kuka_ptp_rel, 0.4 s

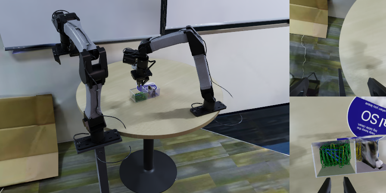R joints 58 108 89 -64 15 56, 236 -6 105, 28 -3 -96, 1 -100 4, 20. L joints 11 76 98 -85 7 10, 270 346 301, 47 -2 -88, -2 -100 2, 92. Camera -909 476 815, 77 -34 -54, -40 -91 0

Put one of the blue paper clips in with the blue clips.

R: PTP_REL {A1 0.09, A2 -0.23, A3 -0.38, A4 0.55, A5 0.12, A6 0.23}
R: GRIP(19.7)
